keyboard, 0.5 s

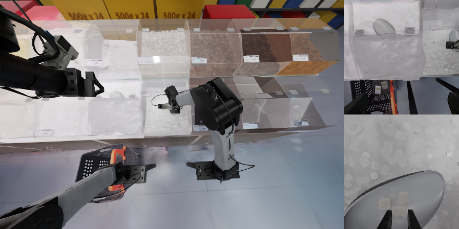R 21 637 360, -4 93 36, -3 -36 93, 21. L -281 255 213, -1 88 48, 100 0 3, 92. Camera 570, 1 90 43, 100 -1 0

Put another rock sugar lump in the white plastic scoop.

R> r4 w1 i1 z8
